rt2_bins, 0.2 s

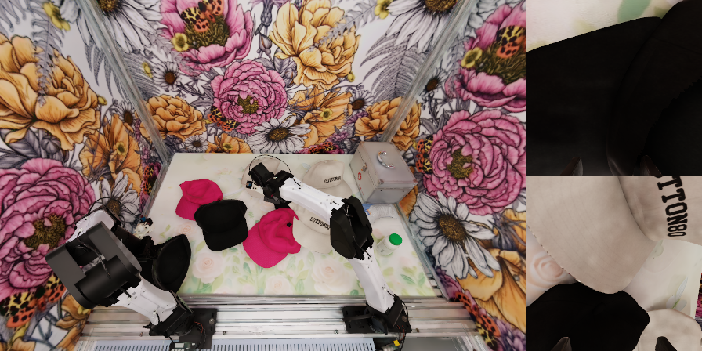R 452 -5 90, 59 -16 -79, 76 -22 61, 56. L 186 460 52, -8 -26 -96, 6 -97 25, 39. Camera -60 58 795, 64 -1 -76, -1 -100 0

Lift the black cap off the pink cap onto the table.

0 130 136 116 127 117 130 101 128 130 149 128 128 128 144
